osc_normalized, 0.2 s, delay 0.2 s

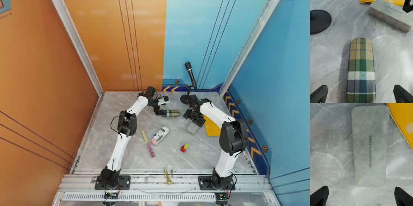R 368 -217 94, 15 -10 -98, -63 -77 -2, 93. L 496 -18 80, 2 -77 -64, -100 -1 -1, 93. Camera -133 54 880, 65 1 -76, 0 -100 0

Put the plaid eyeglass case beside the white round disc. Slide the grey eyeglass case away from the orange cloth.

[0.038, -0.059, -0.121, -0.001, 0.014, 0.006, -1.00, -0.008, -0.035, -0.103, 0.002, 0.007, -0.004, -1.00]
